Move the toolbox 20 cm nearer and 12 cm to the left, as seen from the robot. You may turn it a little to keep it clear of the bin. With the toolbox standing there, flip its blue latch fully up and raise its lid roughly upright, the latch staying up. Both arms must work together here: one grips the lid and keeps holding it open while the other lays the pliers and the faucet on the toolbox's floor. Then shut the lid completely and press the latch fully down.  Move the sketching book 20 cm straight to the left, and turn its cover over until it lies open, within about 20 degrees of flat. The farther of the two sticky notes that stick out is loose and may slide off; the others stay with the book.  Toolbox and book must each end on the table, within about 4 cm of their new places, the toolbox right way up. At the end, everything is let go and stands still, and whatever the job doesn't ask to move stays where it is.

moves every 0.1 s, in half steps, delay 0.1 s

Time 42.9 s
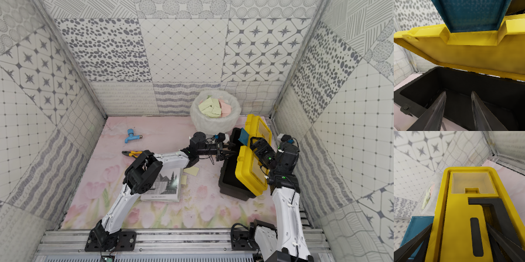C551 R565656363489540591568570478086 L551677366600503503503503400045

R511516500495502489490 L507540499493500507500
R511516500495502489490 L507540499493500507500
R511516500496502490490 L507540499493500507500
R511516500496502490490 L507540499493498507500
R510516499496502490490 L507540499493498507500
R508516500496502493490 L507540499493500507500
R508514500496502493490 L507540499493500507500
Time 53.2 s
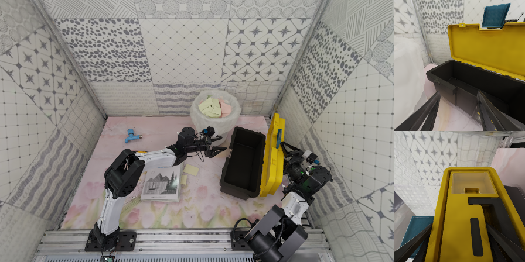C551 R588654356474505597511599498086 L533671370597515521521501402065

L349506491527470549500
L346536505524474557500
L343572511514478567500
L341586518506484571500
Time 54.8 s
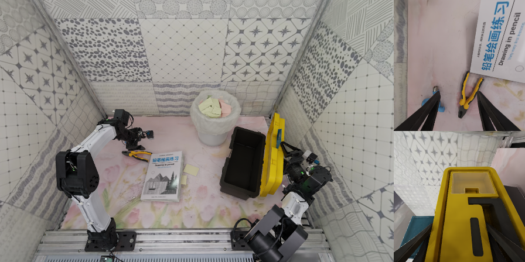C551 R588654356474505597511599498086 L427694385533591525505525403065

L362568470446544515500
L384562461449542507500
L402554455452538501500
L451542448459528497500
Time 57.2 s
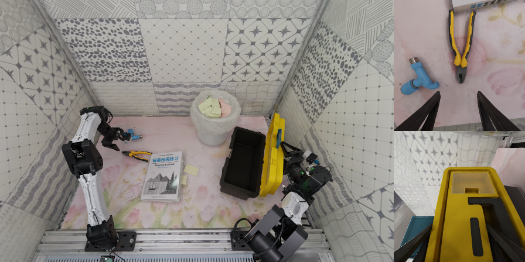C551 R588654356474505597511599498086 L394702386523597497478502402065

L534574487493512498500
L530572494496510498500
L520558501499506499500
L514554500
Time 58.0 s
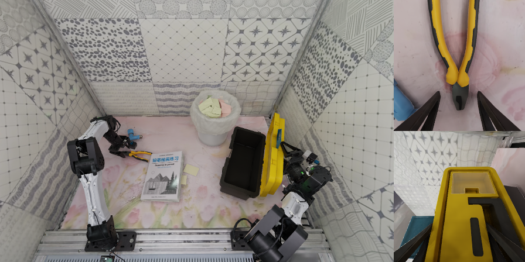C551 R588654356474505597511599498086 L397719385522597496474502404065

L519536482486502494460
L520536478483502494460
L520536478483502494460
L520534478483502494474
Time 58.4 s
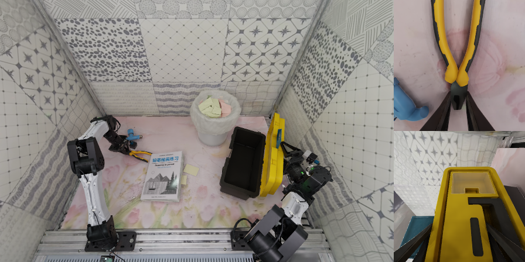C551 R588654356474505597511599498086 L397719386522598497474503404026

L519536477483502494475
L520536478483502494475
L520536478483502494490
L522506479486502494490
L523476481487502493490
L523446484490502493490
L523440484492502491490
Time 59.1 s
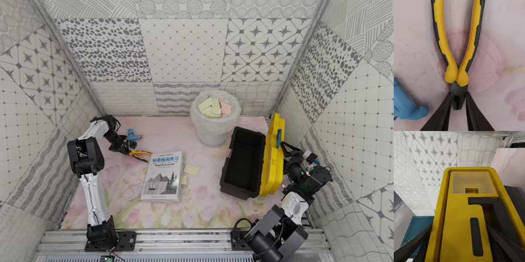C551 R588654356474505597511599498086 L397718386521598497473503404026

L532426478490498490490
L539420471489498488490
L539424471490498490490
L548424472492496488490
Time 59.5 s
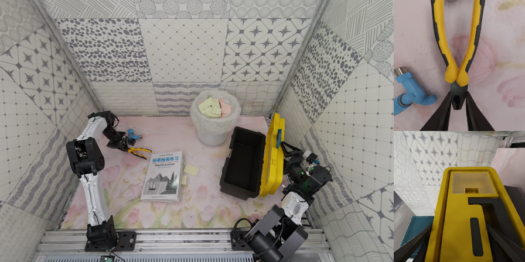C551 R588654356474505597511599498086 L397711387521598497473503404026

L552434470492496488490
L552442470489496488490
L550448475490496487490
L540458479492496488490
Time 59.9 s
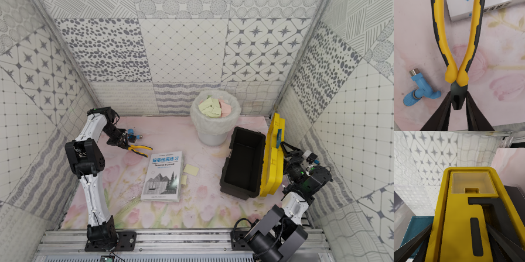C551 R588654356474505597511599498086 L401704386521598497473503404026

L533466480492496488490
L530472480492496488490
L527474482493498487490
L527484482492498488490
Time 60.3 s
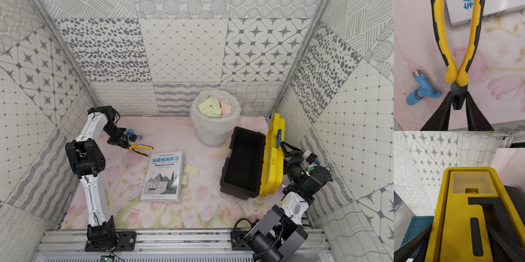C551 R588654356474505597511599498086 L402702385521598496473502404026

L525490482492498488490
L523494484490498490490
L522500482489500488490
L522506482488500490490
L519512482488500490490
L519512482488500490490
L519512482488500490490
L522512482488500490490
L520512484488500490490
L520512484488500490490
L519512482488498490490
L519512482488500490490
L520512484488500490490
L522510482488500490490
L522512482488500490490
L520512481488498490490
L519512482488498490490
L519510482488500490490
L520508484488500490490
L522508482488500490490
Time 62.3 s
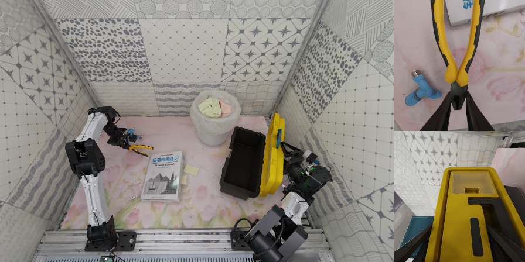C551 R588654356474505597511599498086 L402702385521598496473502404026

L546470467493484496490
L571432453499470501490
L612408435504454504490
L642388435511442506490
L659400435513430502490
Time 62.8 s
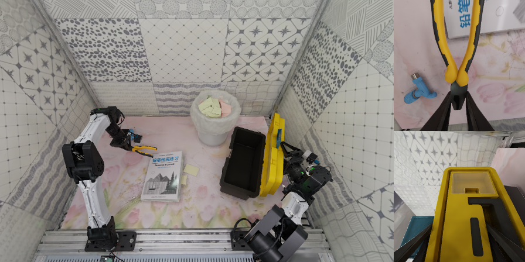C551 R588654356474505597511599498086 L412695378517599499484502401026

L659424441511422498490
L656444447510416490490
L654450451512412486490
L658448455515410478490
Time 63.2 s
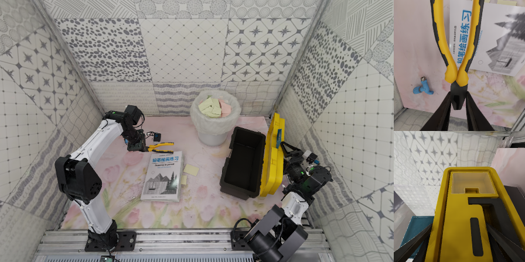C551 R588654356474505597511599498086 L438682367513598512512511401026

L662442460518408472490
L669442467518408464490
L675444473518408458490
L680450478516408452490
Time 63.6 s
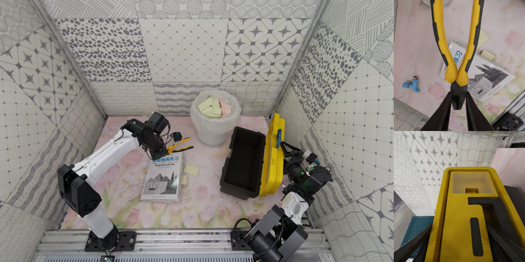C551 R588654356474505597511599498086 L466675357514596524545515412026

L686454484516408450490
L689466487510410444490
L687474486507412441490
L686474487503414436490
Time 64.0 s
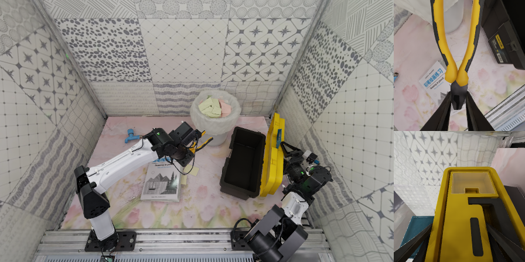C551 R588654356474505597511599498086 L495669349523591536575507434026

L687466491503416431490
L690470503499418424490
L687480508497422421490
L682498527490428419490
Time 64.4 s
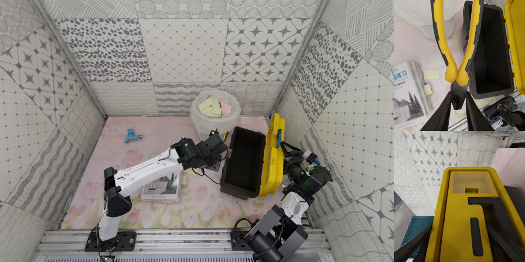C551 R588654356474505597511599498086 L524666345534583544591482463026

L679512538487432419490
L654532550492448430490
L633546551500462445490
L606558540511480465490
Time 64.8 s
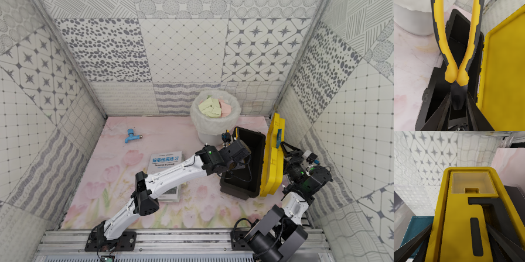C551 R588654356474505597511599498086 L550670350546573550587451491026

L602552533523492475490
L590552525522502479490
L586550521520508481490
L569550526512510481490
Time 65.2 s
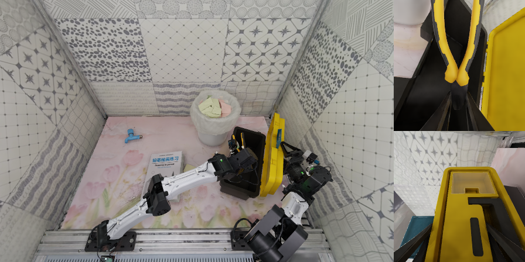C551 R588654356474505597511599498086 L560683354549569554584446494026

L556558533506510483490
L547566530500512486490
L540572528498512489490
L536570527495512489490
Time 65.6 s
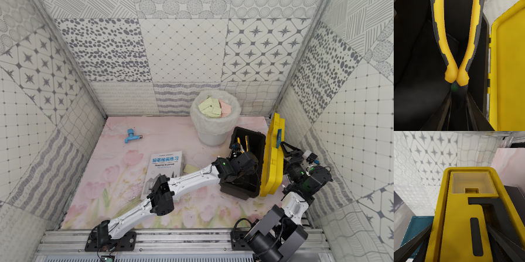C551 R588654356474505597511599498086 L567693356555566551581442489026

L536562518495512489490
L538552514496512487490
L541542511498514483490
L537518510502510484490
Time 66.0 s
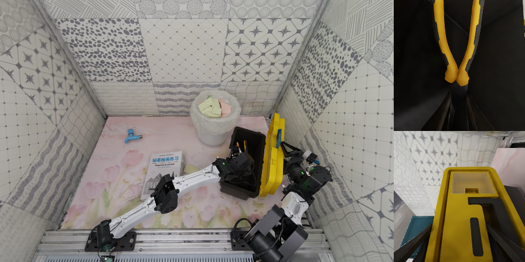C551 R588654356474505597511599498086 L568706358556570544581442489026

L532502508505508485490
L518520505502504493514
L507544499499504501513
L499496487504496504512
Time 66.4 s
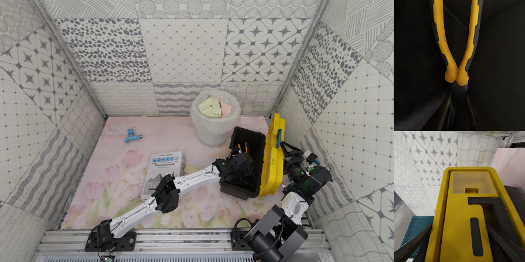C551 R588654356474505597511599498086 L570708358559569541579440488032

L487454474508490509500
L477420472514484509500
L475380468518480505500
L468358469518480502500
